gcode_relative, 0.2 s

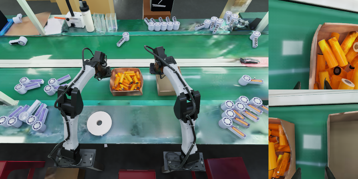R 530 -146 149, 48 12 -87, 5 -99 -11, 30. L 530 173 93, 40 -21 -89, 5 -97 26, 29. Camera -104 -45 946, 52 3 -85, 3 -100 -2

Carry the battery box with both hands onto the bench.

T1 G91 G1 X-1.4 Y22.7 Z-1.7 A0.5 B-0.5 C0.2 S29.1
T2 G91 G1 X0.0 Y0.0 Z0.0 A0.0 B0.0 C0.0 S27.6
